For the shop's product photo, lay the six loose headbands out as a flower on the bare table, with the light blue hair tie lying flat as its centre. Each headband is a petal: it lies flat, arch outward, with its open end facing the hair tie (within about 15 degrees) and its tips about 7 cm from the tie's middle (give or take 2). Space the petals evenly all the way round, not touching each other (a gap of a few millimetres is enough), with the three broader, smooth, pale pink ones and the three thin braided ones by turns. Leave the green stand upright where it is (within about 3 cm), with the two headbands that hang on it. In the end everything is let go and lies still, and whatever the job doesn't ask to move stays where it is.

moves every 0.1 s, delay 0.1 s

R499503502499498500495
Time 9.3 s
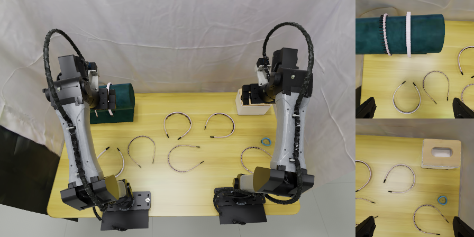C559 R568656366497589546600500507093 L431653360495586550600502506094

R498506503499495500495
R496514508496489500493
R493522512494483500495
R489532516493477500492 L504504499499502500494
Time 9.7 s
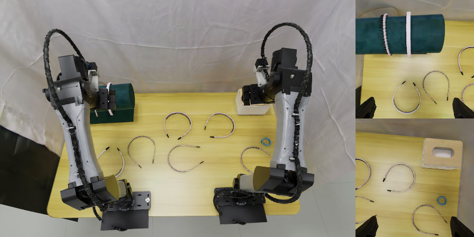C559 R568658367496590544599499511086 L431653360495586550600502506094

R487537517492474499495 L508507499498504500494
R486537517493472499493 L519518496495509500490
R486535518494472499495 L528525494493514500493
R487525513497477500500 L524521494495513500495
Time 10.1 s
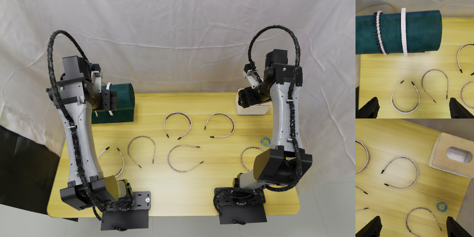C559 R566669372489594533595500532077 L435657360498588547600501501084

R486523511497479500494 L523521494496513501493
R487521510498480500495 L525523495496514501493
R486524511496479499500 L530528494495516501500
R486528511495479499495 L529531494494516502493
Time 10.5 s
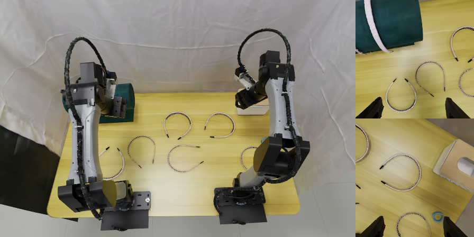C559 R564677375486595527587499550071 L443665358504591540599501487076

R486529511495479499495 L528531495495515502493
R487528509495479499500 L528530495495515502500
R487528509495479498495 L528529495496515502493
R487529509495479498495 L527530495496515503494
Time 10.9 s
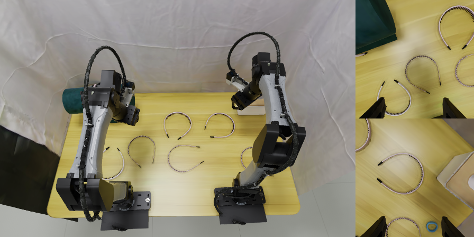C559 R562685380484597520576500565065 L453676356510594532595500470068

R488529508495479497500 L527531495495515503500
R489530507495480497494 L527532496495515504493
R490530507495480496494 L527534496494515504493
R490530507494480496500 L526535496494515505500
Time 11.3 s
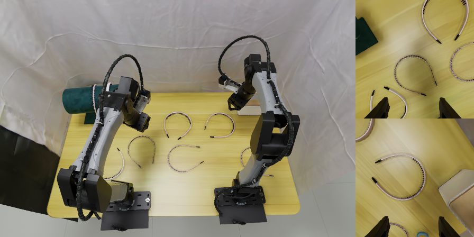C559 R559693383484598513563500578058 L463686355513596525589500455060

R491530507494480495495 L526535496494515505493
R491530507495479495495 L527535496494515505493
R492526508496480495500 L526535495494515505500
R492525509497480495495 L526536495494515506494
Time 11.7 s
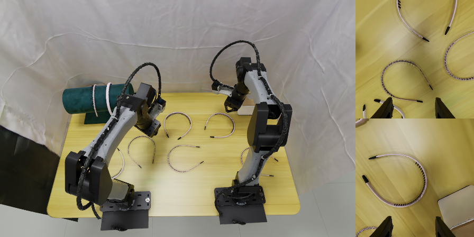C559 R556704387487599505546501589052 L474698353512598515579500439052

R491525510497480495495 L526535494494515506494
R491525511498480494500 L526535494495515506500
R491523512498479494495 L526534493495515506493
R492520511498480494495 L524531493495515507493
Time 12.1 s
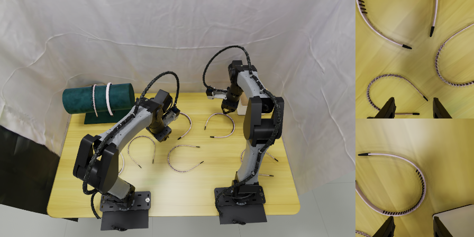C559 R554712389491600501531501595047 L482708352509599509569500428046

R493517510498482495500 L521526494495513506500
R495512506498486496500 L514519495496510505500
R495509504498488497500 L511513497497508504500
R495508503498489497500 L511509498498508504500
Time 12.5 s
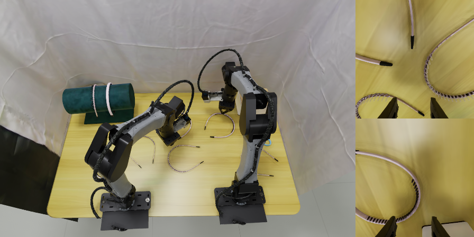C559 R552717393497600500515500599043 L490717350505600503559500419041

R495508503498490498500 L511508498498507504500
R495508501497491498500 L509507499498506504500
R496507500497492498500 L507505499499505503500
R496506500497493498500 L505504499499505503500
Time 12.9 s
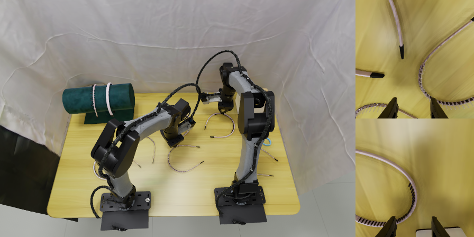C559 R552720394499600500508500600043 L494720350503600502554500416041

R495505500497494499500 L505504498498505503500
R495506500497494499500 L505505498498505503500
R495506499497494499500 L505505498498504503500
R496505498497495499500 L503503497498503503500
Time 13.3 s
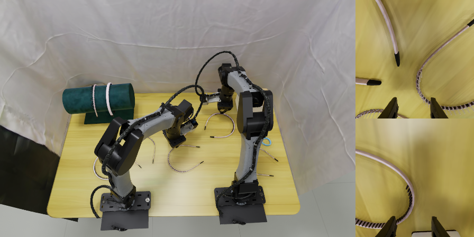C559 R551721395500600500504500600043 L495721350502600502551500414041

R496503497497496499500 L501500498499502503500
R497502497497497500500 L500499498499502502500
R497502496496498500500 L499499498499501502500
R497502496496498500500 L499499498498501502500
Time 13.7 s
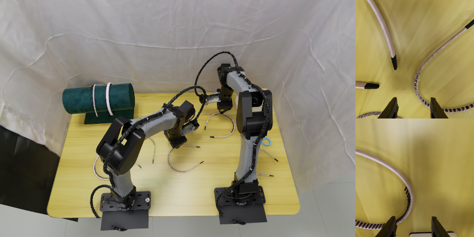C559 R551721396500600501502499600043 L496722350502600502550501414041

R498502495497499500500 L498499498498501502500
R499501495 L498500497498501502500
R500500496 L497501496498501502500
R500500497 L497501496498501502500
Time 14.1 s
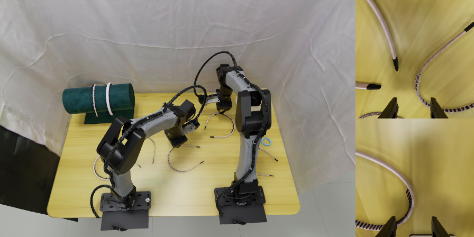C559 R550721395501600499500501600043 L497721350502600502550501413041

R500500498 L498501497
hold
hold
hold
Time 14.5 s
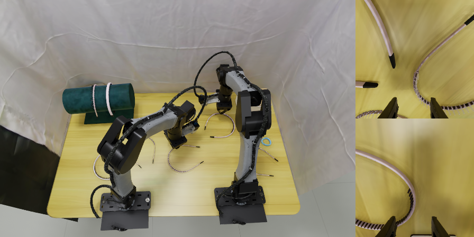C559 R550721395501600498500502600043 L496722349500600500549500413041

hold
R499507500500499500500 L501506501500502500500
R499514500500498500500 L502514500500504500500
R499523501 L503521500500504500500
R499529503 L503527500501504499500
R499528504 L500526499
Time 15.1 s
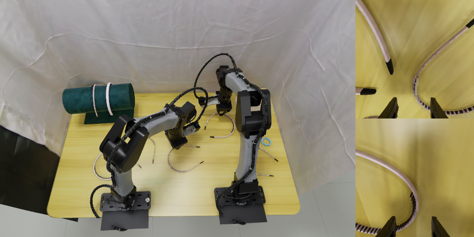C559 R551725394501600497500503600043 L497724349500600500547500411041

R499525505 L499523500
R498518506 L501516501
R498514506 L501512501
R499512505502498500493 L499509500501500500494
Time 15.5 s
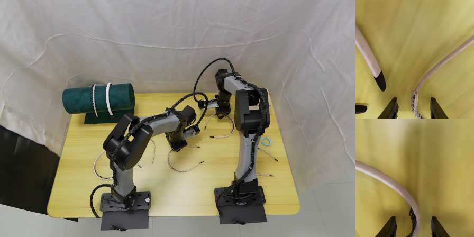C559 R551730394501600496499504600043 L497730349500600500545500411041

R499512505502498500493 L499509499500500500494
R498512504501499500485 L499509499500500500484
R498513502500499500488 L499510498500500500487
R498512499499499500479 L498509498500500500479
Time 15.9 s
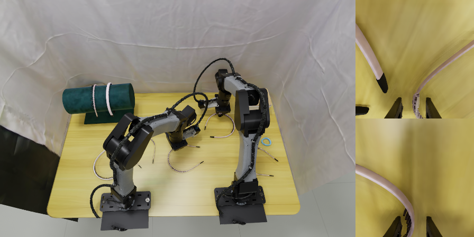C559 R551730395501600499499501600028 L497730350500600501545501411027

R499512497498499500485 L498509497499499500486
R499511497498499500489 L497509497499499500489
R499511497 L496508497
R499510497498499500492 L496508497499499501492
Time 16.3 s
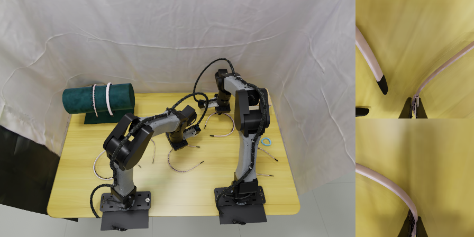C559 R550730396501600500498500600007 L498730350501600501545501410006

R499510497498500500494 L496507496
R499501497 L496500496
R499493497 L496493497
R499482497 L496482497
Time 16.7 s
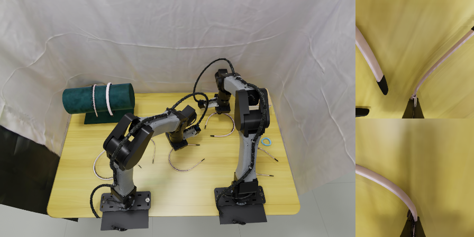C559 R550730396501600499498501600004 L498730350501600501544501410002

R499472498 L496472497
R499465502 L499465499
R499462503 L499462500
R500470501 L498470499
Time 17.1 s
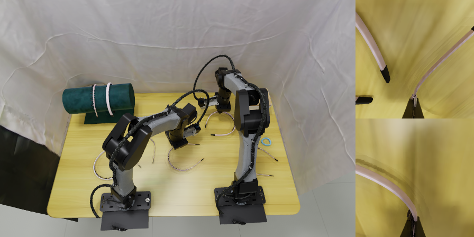C559 R550726395501600496498504600004 L497725350499600499544500410002

R500477500 L498479498
R500481500 L497487497
R499482503504500501497 L498489499
R499482504504500501497 L500489500
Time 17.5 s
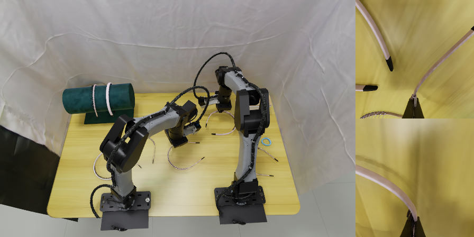C559 R550724394502600494498506600004 L497722349498600499544500410002

R499482504504500501497 L500489501
R499483505504500501497 L501490501502499498498
R499486505504500501497 L501492502
R499492503 L501496502
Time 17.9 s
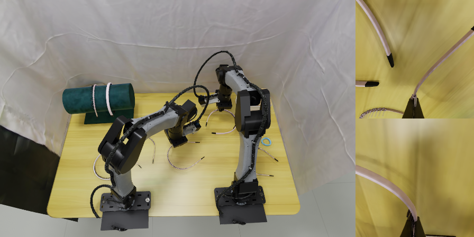C559 R550721395501600496498504600004 L497719349499600500544500410002

hold
R500502500
R500503500
R500503500
R500503500
R500503500
R500502500
R501503500
R501502500
R500502500
R500502500 L500500497500498500498
R500502500 L499499495500496500498
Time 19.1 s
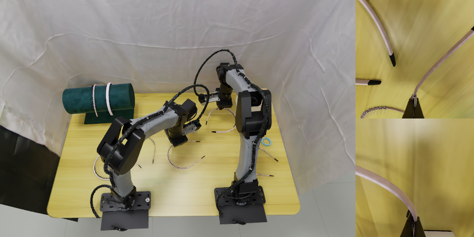C559 R550719395501600498498502600004 L497719349500600500545501411002

R501502500 L498498488500489500498
R501502500 L497498482500483500498
R500502500 L495498474500478500498
R500502500 L494499471499475500498
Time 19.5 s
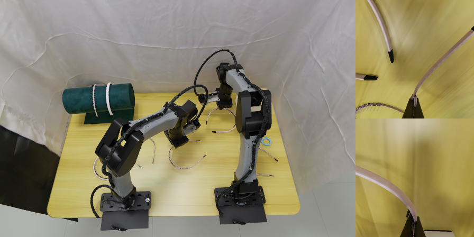C559 R550719395501600498498502600004 L497718347500600501554501416002

R500502500 L493500471499472500498
R500502500 L494501472499471500498
R500502500 L494502471499470501498
R500502499 L494503471499470501498
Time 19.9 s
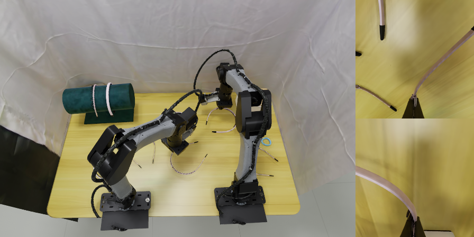C559 R550719395501600498498502600004 L496717339500600501573501432002

R501502499 L493503471499469501498
R501502499 L492503471499469500498
R500502499 L493503472499469500498
R500502499 L493503472499469500498
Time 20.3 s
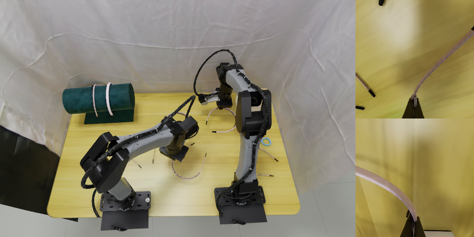C559 R550719395501600499498501600004 L495716330500600501591500458002

R501502499 L493507472499469501498
R500502499 L492510471499470501498
L493515475499472501498
L494518479499475500498
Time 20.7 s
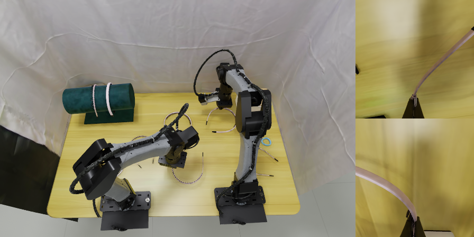C559 R550719395501600498498502600004 L494718323499600501598501480002

L496521487500481500498
L498521491500487499498
L500519495500491499498
L500514497500494499498
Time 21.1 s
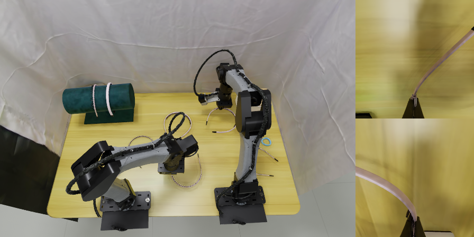C559 R550719395501600498498502600004 L492722319499600500600501498002

L499514497500497500498
L498515496
L496517495
L496515496
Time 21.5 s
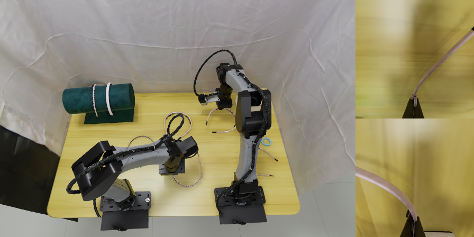C559 R550719395501600498498502600004 L493725319501600501600499502002

L496514496
L496514497
L495513496
L495512496
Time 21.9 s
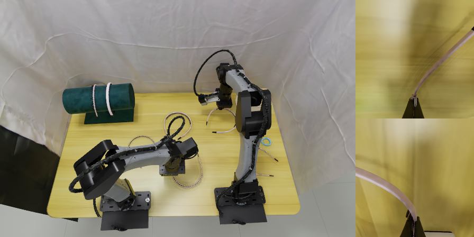C559 R550719395501600498498502600004 L493727319501600501600499502002

L495510496
L495509496
L494509495
L493509495
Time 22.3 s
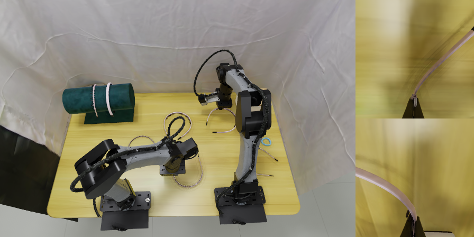C559 R550719395501600498498502600004 L494728319501600502600499502002

L494507496
L497503498
hold
hold
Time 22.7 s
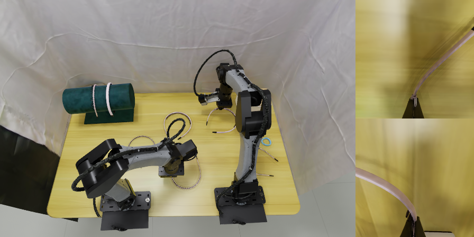C559 R550719395501600498498502600004 L492730318499600500600501502002

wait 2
R501499496500502500497
R501498492500505500497
R503496482500512500497
R504490476502518500497
R504483471504523500497
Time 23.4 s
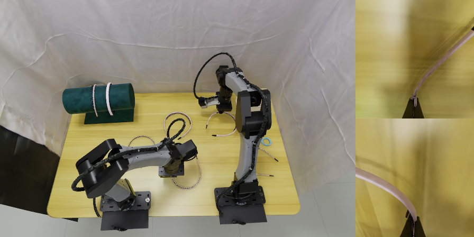C559 R551723390501600493503507600004 L492730318499600500600501502002

R504477472507527500497
R504479472508529500497 L500500500500500500523
R505484471507530500497 L500499500500500500523
R505487470506531500497 L500493500500500500517
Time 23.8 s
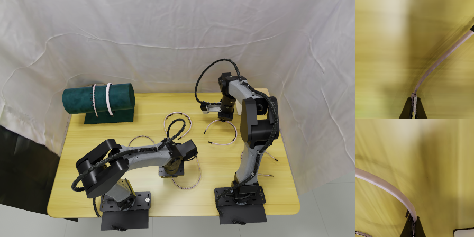C559 R552721377501600493526507596004 L492730318499600500600501502015

R505488470506531500497 L500487500
R505488470506532500497 L500474500
R505488470506532500497 L502462501
R505489471506532500497 L503460508
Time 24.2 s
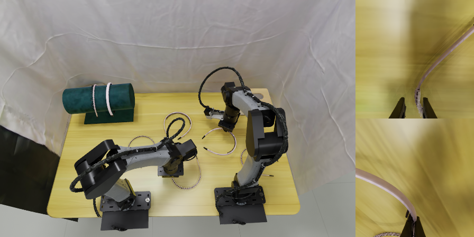C559 R554720364501600493552506585004 L492727318498600500600502502023

R506490470506532500497 L499465512
R505491471506531500497 L492476523499499502500
R505491472505529500497 L489483534499498502500
R504491481505524500497 L491489532
